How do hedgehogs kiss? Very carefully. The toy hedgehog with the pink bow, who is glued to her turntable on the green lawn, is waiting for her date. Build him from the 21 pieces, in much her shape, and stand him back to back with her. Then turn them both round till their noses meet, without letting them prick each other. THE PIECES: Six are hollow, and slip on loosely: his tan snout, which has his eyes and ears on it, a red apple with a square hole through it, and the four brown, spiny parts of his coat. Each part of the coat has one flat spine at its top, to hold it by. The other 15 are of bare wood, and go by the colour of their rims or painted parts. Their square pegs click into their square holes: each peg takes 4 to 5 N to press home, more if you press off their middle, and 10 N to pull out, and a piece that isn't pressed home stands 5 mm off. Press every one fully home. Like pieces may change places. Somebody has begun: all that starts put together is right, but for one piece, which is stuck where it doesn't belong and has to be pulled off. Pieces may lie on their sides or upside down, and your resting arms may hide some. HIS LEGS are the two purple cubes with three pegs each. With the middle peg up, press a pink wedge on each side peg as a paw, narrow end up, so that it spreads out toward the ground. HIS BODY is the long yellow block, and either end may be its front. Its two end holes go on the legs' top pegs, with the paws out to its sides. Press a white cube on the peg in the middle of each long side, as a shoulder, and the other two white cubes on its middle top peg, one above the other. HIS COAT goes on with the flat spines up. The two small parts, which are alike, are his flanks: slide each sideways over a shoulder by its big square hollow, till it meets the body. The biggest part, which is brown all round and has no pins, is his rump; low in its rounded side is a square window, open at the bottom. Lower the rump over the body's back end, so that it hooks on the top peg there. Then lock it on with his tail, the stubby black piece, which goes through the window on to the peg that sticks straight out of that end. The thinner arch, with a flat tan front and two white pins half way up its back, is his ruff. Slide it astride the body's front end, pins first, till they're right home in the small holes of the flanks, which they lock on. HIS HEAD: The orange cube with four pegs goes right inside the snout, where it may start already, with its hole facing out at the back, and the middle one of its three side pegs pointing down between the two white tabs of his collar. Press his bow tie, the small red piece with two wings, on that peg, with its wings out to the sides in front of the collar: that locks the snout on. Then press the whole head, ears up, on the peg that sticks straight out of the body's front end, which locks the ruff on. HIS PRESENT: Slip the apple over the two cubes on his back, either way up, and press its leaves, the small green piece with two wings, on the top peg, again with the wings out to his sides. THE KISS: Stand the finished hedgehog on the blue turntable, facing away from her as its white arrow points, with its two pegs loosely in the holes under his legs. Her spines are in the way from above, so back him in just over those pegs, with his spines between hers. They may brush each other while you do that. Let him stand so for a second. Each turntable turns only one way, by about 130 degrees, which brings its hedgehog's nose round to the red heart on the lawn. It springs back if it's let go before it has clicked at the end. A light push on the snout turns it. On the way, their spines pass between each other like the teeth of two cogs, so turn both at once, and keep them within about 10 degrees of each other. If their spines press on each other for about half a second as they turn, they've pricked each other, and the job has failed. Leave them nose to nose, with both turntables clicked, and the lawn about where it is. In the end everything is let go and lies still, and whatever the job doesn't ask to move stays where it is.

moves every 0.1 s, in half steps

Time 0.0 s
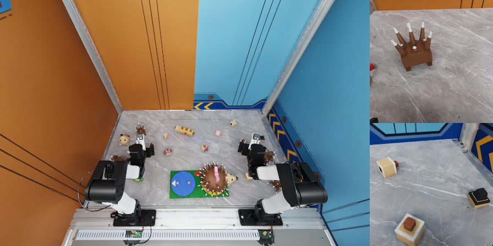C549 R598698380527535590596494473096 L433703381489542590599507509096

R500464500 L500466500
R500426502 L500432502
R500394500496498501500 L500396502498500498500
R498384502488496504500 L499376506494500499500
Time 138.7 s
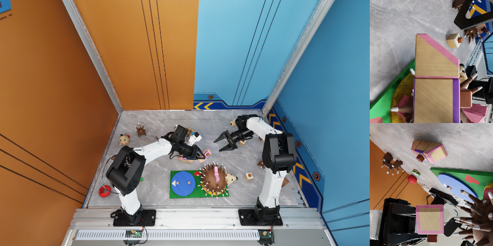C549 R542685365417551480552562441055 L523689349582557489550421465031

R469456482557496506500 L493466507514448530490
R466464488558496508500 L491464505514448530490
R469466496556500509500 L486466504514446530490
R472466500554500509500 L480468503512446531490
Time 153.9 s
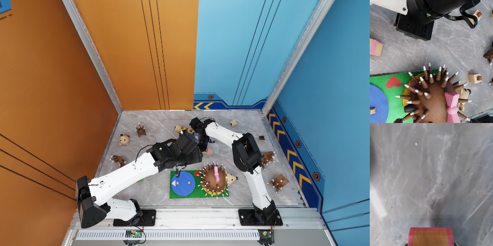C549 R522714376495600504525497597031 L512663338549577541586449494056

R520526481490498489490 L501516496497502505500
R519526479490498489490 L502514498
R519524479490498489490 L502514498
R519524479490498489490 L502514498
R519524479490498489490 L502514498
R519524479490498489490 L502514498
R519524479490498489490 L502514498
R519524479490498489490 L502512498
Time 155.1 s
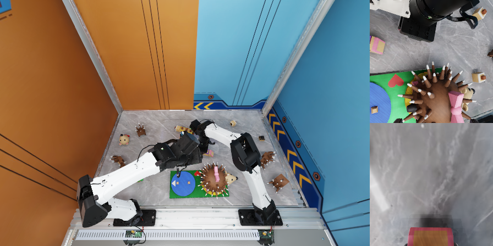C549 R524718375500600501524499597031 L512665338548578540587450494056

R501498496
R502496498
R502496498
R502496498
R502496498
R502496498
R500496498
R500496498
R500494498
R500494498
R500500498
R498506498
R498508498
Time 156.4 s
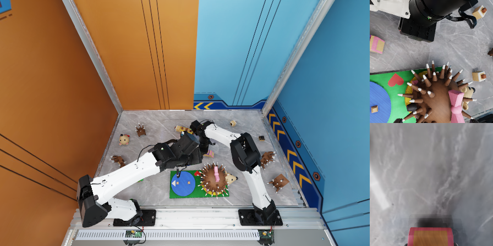C549 R525719374501600500524500597031 L512665337548578539587450494056

R496510501
R494512501
R494508503
R494504503
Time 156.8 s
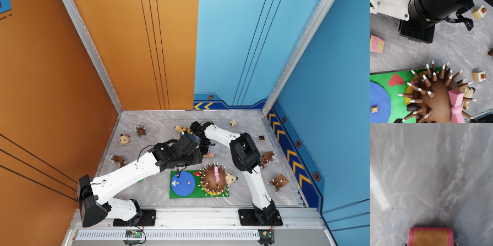C549 R525720373501600500524500597031 L512665337548578539587450494056

R495502505
R496504503
R496502503
R496504503
R496502503
R496502503
R496502503
R496502503
R496502503
R496502503
R496502501
hold
R498502500500502500526
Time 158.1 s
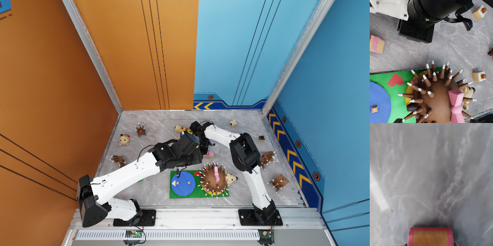C549 R525720374500600501524499597032 L512665337548578539587450494056

R498502502500502500526
R498502502500502500523
hold
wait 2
R500460500
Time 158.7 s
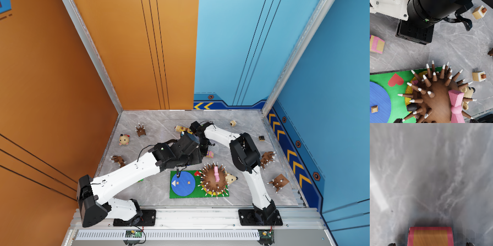C549 R525720374500600500524500597056 L512665337548578539587450494056

R502418500
R502392502506502511500
R504384499509502523500
R506402513511504535500
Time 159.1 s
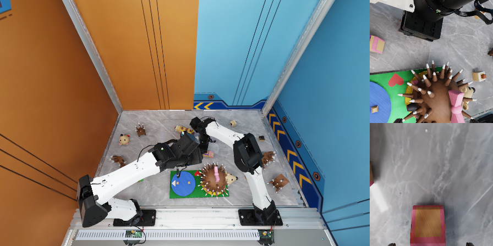C549 R524710374496600503524498597056 L512665337548578539587450494056

R505418534512504547500
R500452559515504552500
R495476569516504556500
R484484573520500558500
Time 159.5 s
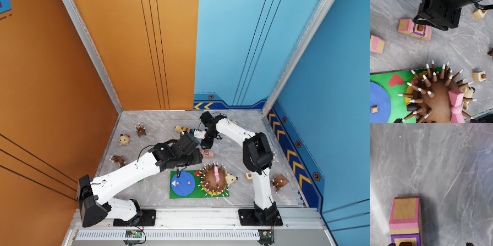C549 R528707381478597506530501595056 L512665337548578539587450494056

R476476578524498561500
R473464582529498563500
R473456586529498565500
R473452586529500565505
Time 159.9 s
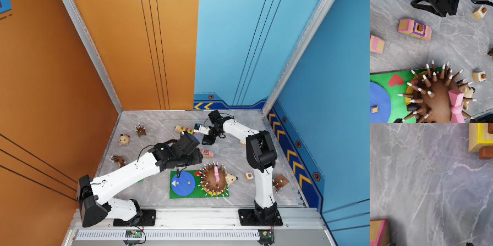C549 R528708392455588515534501594057 L512665337548578539587450494056

R475454586529498565505
R473468580527498563500
R472482574524498561500
R475488552516498546500
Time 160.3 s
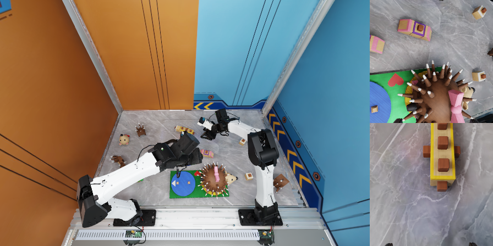C549 R526706403435572525536499593060 L512665337548578539587450494056

R469494537516498544500
R466492529516498542500
R467496525518500540500
R475496522515500534500
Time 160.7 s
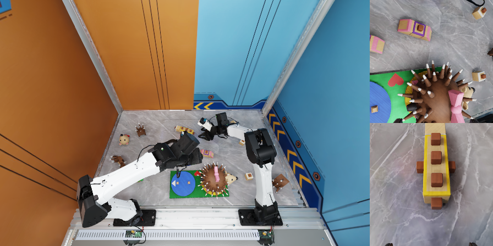C549 R523709406426561528536501593060 L512665337548578539587450494056

R478488519512498527500
R479480521511498521500
R478478519510498517500
R476482515510498513500
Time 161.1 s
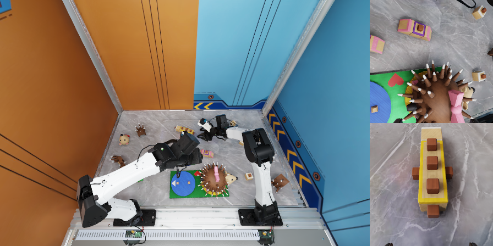C549 R521712408422555531538502593060 L512665337548578539587450494056

R478484515508498513500
R476484513508496511500
R479482511508496511500
R484476512509496509500
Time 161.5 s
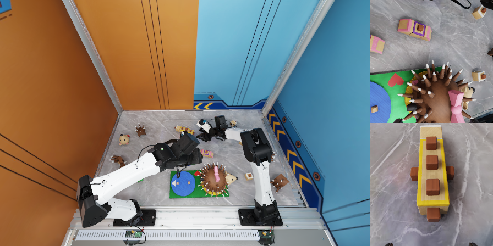C549 R519714408422554531538502593060 L512665337548578539587450494056

R485470512509496509500
R487470512509496509500
R487470512509496509500
R487472512509496509500
R489472512509496509500
R489472512509496509500
R487472512509496509500
R489472512509496509500
R489472512509496509500
R487472512509496509500
R489472512509496509500
R489472510509496509500
R472482516507496509500
R457492522507496509500
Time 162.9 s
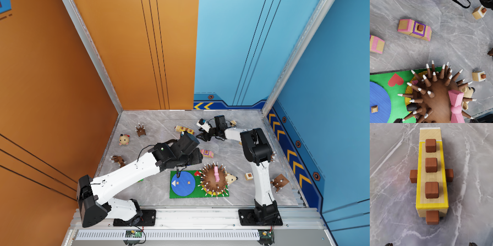C549 R518714409421554531538502593060 L512665337548578539587450494056

R457492522507496509500
R458494520507496507500
R466490521509498507500
R470486528509500507500
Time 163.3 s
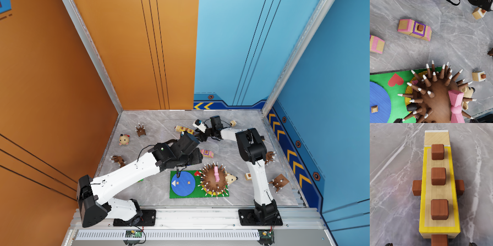C549 R512717410420553529535503593060 L512665337548578539587450494056

R471488526509502507500
R477486523509502507500
R479486521509502505500
R479484523509500505500
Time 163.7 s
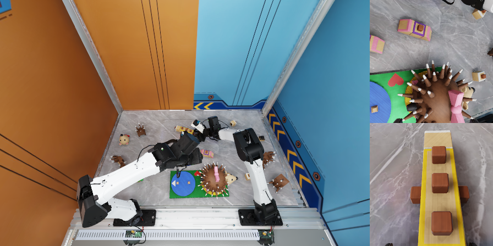C549 R510719411420553529536503593060 L512665337548578539587450494056

R477484525511500507500
R479486521509500507500
R484486516507502505500
R488482518507502505500
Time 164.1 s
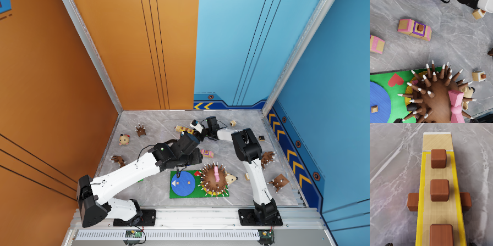C549 R508720412420553529535503593060 L512665337548578539587450494056

R490476517509502505500
R492478517509500505500
R494480515509500505500
R492480515509500505500
R494480515509500505500
R494480515509500505500
R492480515509500505500
R492480515509500505500
R492480515509500505500
R492480515509500505500
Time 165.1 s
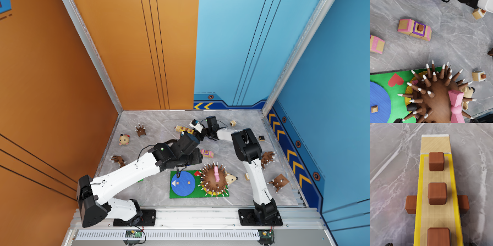C549 R507719412420553529536502593060 L512665337548578539587450494056

R492480513509500505500
R493482511507500505500
R495486509505500505500
R497488506
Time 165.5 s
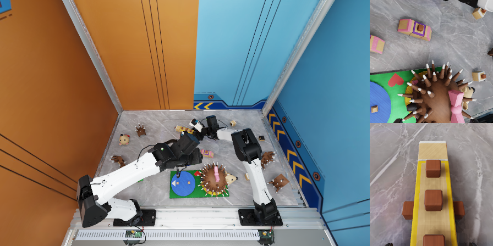C549 R507718413420551530536501593060 L512665337548578539587450494056

R497490506
R497490505
R497492505
R497490505
R497490505
R497490505
R499492504
R497492505
R498492502
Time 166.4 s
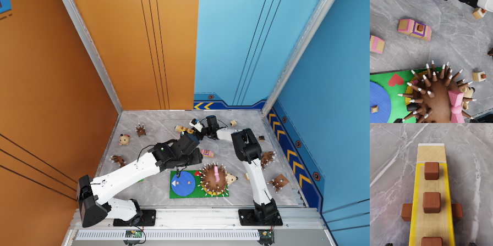C549 R507718414420551531536501593060 L512665337548578539587450494056

R498492502
R498494502
R498494502
R498494502
R498494502
R498494502
R498494500
R498496500
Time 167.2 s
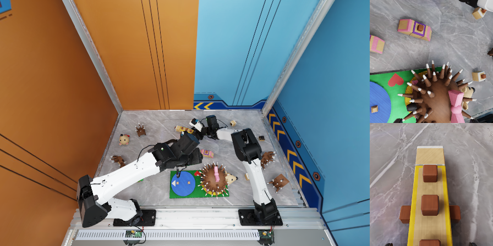C549 R507717414419550531536500593060 L512665337548578539587450494056

hold
hold
hold
R500498498500498500460
R500498498500498500460
